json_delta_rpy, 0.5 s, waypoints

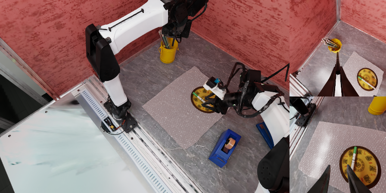R 311 56 110, -25 63 -73, 96 27 -10, 39. L 364 329 287, 51 37 -78, 57 -82 -2, 10. Camera -99 -10 738, 31 37 -87, 75 -66 -2

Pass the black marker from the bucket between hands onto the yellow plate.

{"right": {"position": {"x": -38.6, "y": -6.0, "z": 50.0}, "rotation": {"roll": 16.6, "pitch": 1.9, "yaw": 10.9}, "grip": 0.42}, "left": {"position": {"x": -45.4, "y": -66.6, "z": 20.0}, "rotation": {"roll": -13.4, "pitch": -6.5, "yaw": -5.4}, "grip": 0.00}}
